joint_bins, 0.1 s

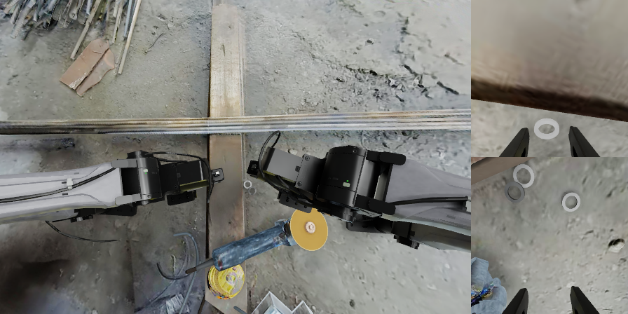R joints 74 93 67 -61 0 -1, 78 -123 85, 0 3 -100, 96 -27 -1, 40. L joints -75 91 48 -43 2 0, 66 150 12, -1 -6 -100, -97 -26 2, 39. Camera 61 0 564, 17 3 -99, 6 -100 -3

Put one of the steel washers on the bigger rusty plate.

128 128 128 128 128 128 110 128 132 128 128 128 128 110
